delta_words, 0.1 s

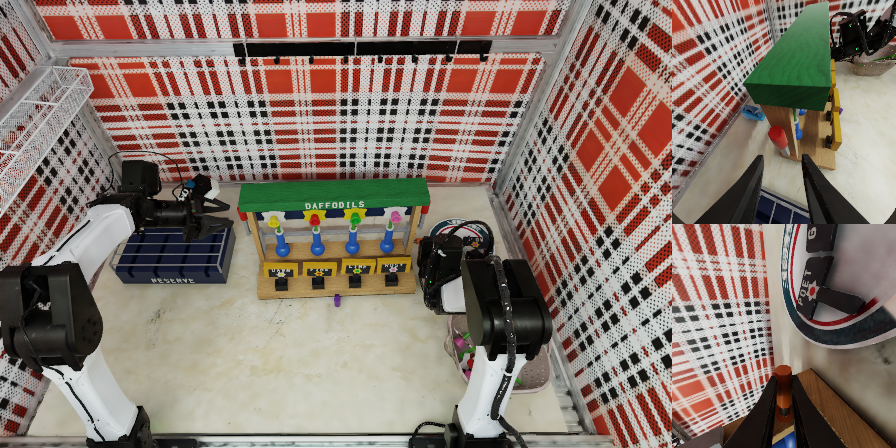R 226 803 603, 0 43 90, -1 90 -43, 16. L -252 655 571, 83 44 34, 30 15 -94, 41. Camera 877, -1 77 64, 100 1 0

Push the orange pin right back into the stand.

R left 15 up 1 away 1 ccw 1 close 3 L right 0 open 1
